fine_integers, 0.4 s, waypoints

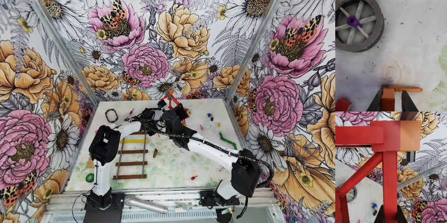R 393 -103 333, 96 -28 -10, -9 -60 80, 14. L 425 43 41, 30 -39 -87, -90 -43 -12, 25. Camera -98 -26 885, 63 -1 -77, -3 -100 0
39295,-10277,33289,17896,6037,14097,1395,42535,4336,4068,24176,-15778,7099,2506

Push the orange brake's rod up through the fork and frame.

39297,-10270,33288,17893,6023,14089,0,42916,4051,4383,24041,-15771,7320,0
